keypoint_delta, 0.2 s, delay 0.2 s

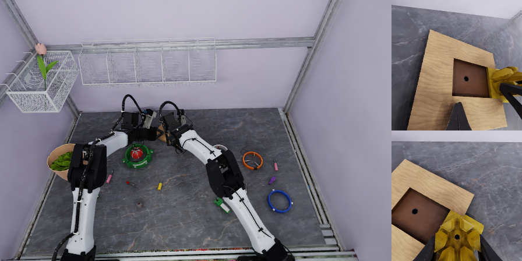R -62 842 662, 10 73 67, 99 -8 -6, 48. L -174 856 679, 67 56 49, 75 -50 -45, 0. Camera 888, 0 78 63, 100 1 0

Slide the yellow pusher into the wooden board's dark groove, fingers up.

R479507500524490504437500512 L510508493507501487508502488
